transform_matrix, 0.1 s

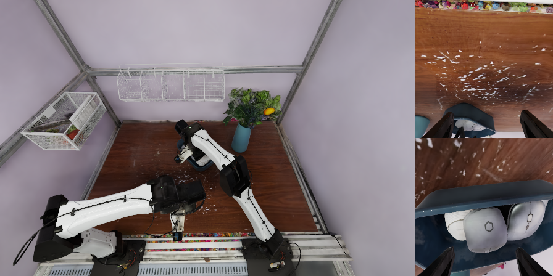R 429 -2 94, 27 -5 -96, 77 62 19, 70. L 142 47 149, 24 2 -97, -5 100 1, 77. Camera -46 -59 798, 63 0 -78, -1 -100 0
right matrix: -0.581 0.766 0.274 0.429 0.787 0.615 -0.052 -0.002 -0.209 0.186 -0.960 0.094; gripper: 0.070
left matrix: -0.969 -0.048 0.242 0.142 -0.045 0.999 0.020 0.047 -0.243 0.008 -0.970 0.149; gripper: 0.077

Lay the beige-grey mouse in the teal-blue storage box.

right matrix: -0.575 0.760 0.304 0.428 0.790 0.612 -0.036 -0.003 -0.213 0.220 -0.952 0.112; gripper: 0.069
left matrix: -0.969 -0.048 0.242 0.142 -0.045 0.999 0.020 0.047 -0.243 0.009 -0.970 0.149; gripper: 0.078
